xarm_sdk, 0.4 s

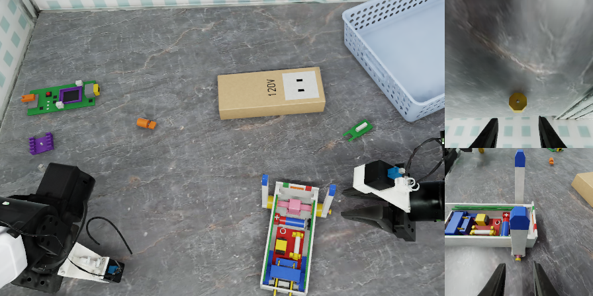R 242 -129 64, 12 86 -49, 99 -13 2, 30. L 138 363 51, 5 48 -88, -99 12 0, 44. Camera -1 5 713, 47 11 -88, 6 -99 -9
right.set_servo_cartesian([242.2, -129.1, 64.3, 177.8, -60.3, 84.4])
right.set_gripper_position(278)
left.set_servo_cartesian([138.1, 362.9, 51.4, 179.9, 28.6, -96.8])
left.set_gripper_position(402)

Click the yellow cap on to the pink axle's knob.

right.set_servo_cartesian([242.4, -129.3, 64.4, 177.7, -60.3, 84.5])
right.set_gripper_position(291)
left.set_servo_cartesian([138.9, 371.8, 38.6, 180.1, 29.7, -97.2])
left.set_gripper_position(410)
